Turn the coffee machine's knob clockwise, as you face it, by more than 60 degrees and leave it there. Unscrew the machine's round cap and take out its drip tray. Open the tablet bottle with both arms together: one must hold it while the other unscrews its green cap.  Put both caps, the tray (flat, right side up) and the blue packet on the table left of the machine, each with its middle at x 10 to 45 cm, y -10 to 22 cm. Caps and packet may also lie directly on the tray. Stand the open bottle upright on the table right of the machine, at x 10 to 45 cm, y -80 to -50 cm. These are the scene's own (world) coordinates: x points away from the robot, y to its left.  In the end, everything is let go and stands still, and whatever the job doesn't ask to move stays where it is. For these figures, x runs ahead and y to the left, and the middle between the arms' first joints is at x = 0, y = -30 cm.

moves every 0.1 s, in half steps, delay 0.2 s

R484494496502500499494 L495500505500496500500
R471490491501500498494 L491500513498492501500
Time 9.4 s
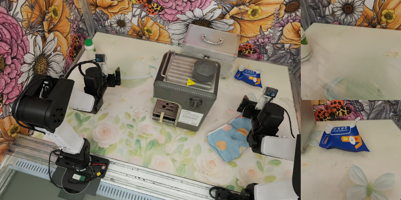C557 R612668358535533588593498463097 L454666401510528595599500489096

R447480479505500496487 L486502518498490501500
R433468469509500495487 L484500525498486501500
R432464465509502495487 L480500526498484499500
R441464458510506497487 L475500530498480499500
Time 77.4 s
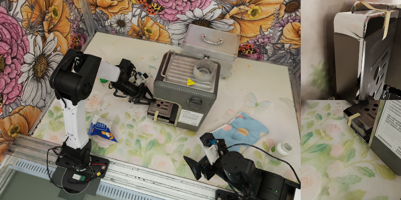C557 R539663304449555567580500561096 L505687367582552476550415486034

R499494504
R499494504
R500494506
R499494504
R499494504
R499494504
R499494504
R499494504
R499494504
R500494506
R499494504
R499494504
R499496504
R499496504 L504496499498500492500
R499494504 L506492498496500485500
R499494504 L508492498495500483500
R499494504 L511492501495500483500
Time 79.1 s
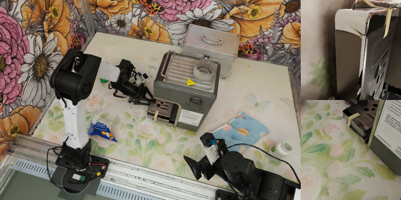C557 R539663305450555567580500560096 L505687366583550475548413488034

R499494504 L513486503498500484494
R499494504 L516482504498498484494
R499494504 L513476503498498484487
R499496502 L511470503497498482487
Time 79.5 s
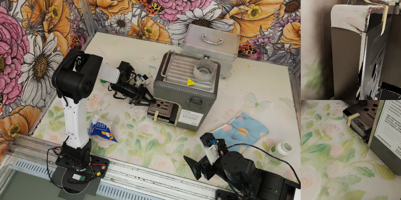C557 R539662305449554567580500560096 L505686365586544474542410490028

L510464506498500486487
L506456507499500488494
L502450508501500489494
L501442510501500489494
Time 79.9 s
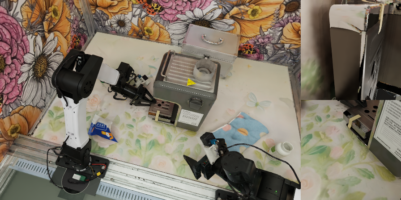C557 R539662305449554568580500560096 L506686365588540474540409492027

L490440517506500490504
L479438522508502490500
L475440523511502489500
L474446520511504489500
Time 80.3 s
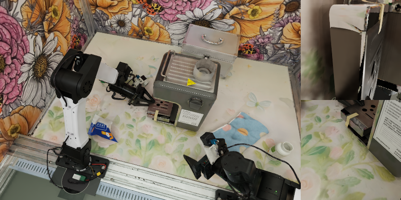C557 R539662305449553568580500560096 L503684365588540473540409497027

L461452515509504489500
L445454519508504490500
L434460522506494490500
L430470517504486491500
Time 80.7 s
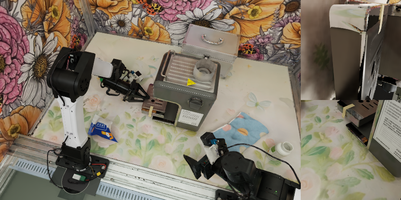C557 R539662305449553568580500560096 L496680369588540475539408493027

L435478505500474494500
L442478501501464496500
L443470512505456496500
L443464532512452497500
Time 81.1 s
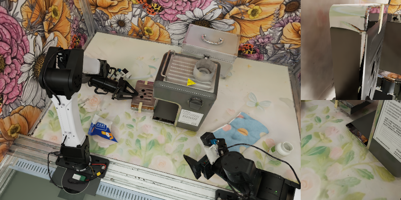C557 R539662305449553568580500560096 L483682370591539486540408501027

L440468546514450498500
L439474544512450499500
L442474539511452501500
L445472540511454503500
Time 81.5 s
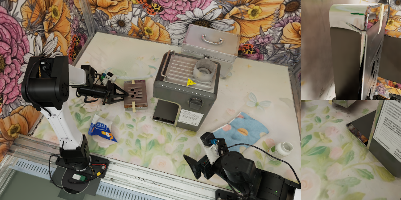C557 R539662305449553568580500560096 L474680371592539507539408510027

L453482540511460503500
L461494538511468503500
L476510534511480503500
L486516531513488503500
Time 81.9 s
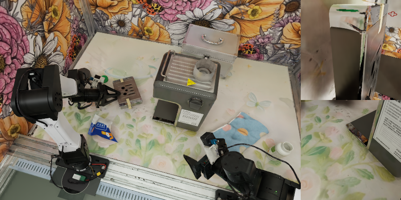C557 R539662305449553568580500560096 L466680372588540527536409519027

L493516529513494503500
L494514524511496503500
L492506523510496508514
L491502519510496512508
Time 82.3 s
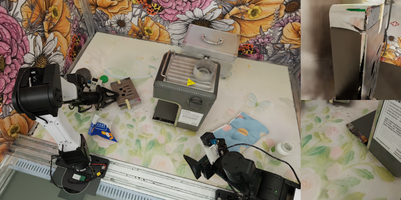C557 R539662305449553568580500560096 L464686373586540532535409522027

L488500516506498515505
L487502514505498517500
L477498508504498515500
L467492507506498515500
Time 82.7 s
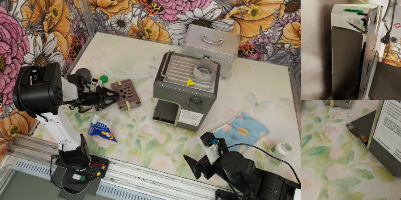C557 R539662305449553568580500560096 L463687373585543532537410522036

L453488503508498512500
L445486496508500512500
L448468492508502512500
L456450489507504511500
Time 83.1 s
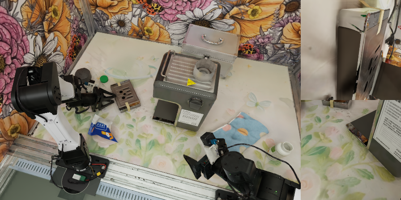C557 R539662305449553568580500560096 L457687372583545533539411524036

L465412487506506513540
L469384484502506514540
L477372484500506515540
L483378478494504514522
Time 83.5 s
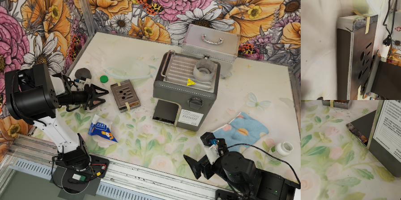C557 R539662305449553568580500560096 L450677372581547535542412520075

L493412473489504511512
L497440474486502508500
L499470480488502508500
L498484486494500508500
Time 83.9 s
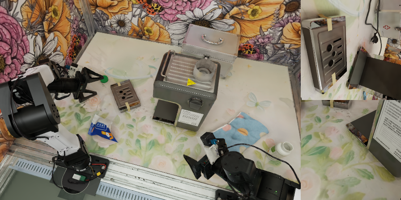C557 R539662305449553568580500560096 L448661372580549535546413518096

L498488492498500509500
L495488497503500510500
L495488497503500510500
L496488499503500510500
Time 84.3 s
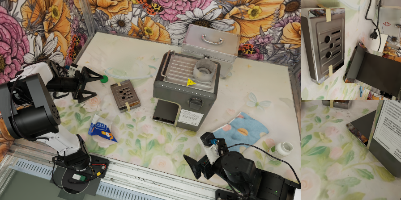C557 R539662305449553568580500560096 L448660370580551532545414523096

L496488499503500510500
L494488500505500509500
L494488502505500509500
L494488502505500509500
L494488502505500509500
L494488502505500509500
L494488502505500509500
L494488502504500507500
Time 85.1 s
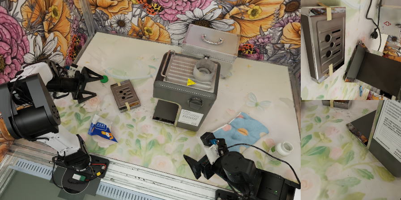C557 R539662305449553568580500560096 L448660370580551531546414523096

L497490503504500505500
hold
hold
hold
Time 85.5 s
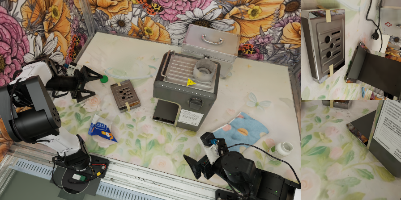C557 R539662305449553568580500560096 L448658370579553532548415522096

hold
hold
hold
hold
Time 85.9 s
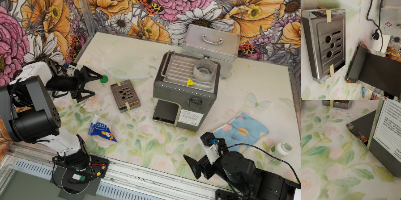C557 R539662305449553568580500560096 L448658370579553532548415522096

done
